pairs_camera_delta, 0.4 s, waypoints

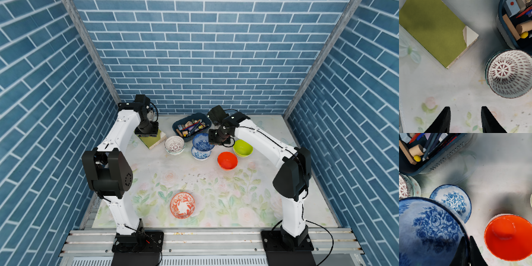R 76 46 777, -19 34 92, 98 9 17, 6. L -246 9 788, -1 38 92, 100 1 0, 38. Camera 796, 1 -63 -77

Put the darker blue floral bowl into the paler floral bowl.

R: position x=-11 y=-5 z=+23 rotation rx=-0.3 ry=-0.1 rz=+1.5 grip=-6 | L: position x=+0 y=+0 z=+0 rotation rx=-0.1 ry=+0.0 rz=+0.0 grip=+1
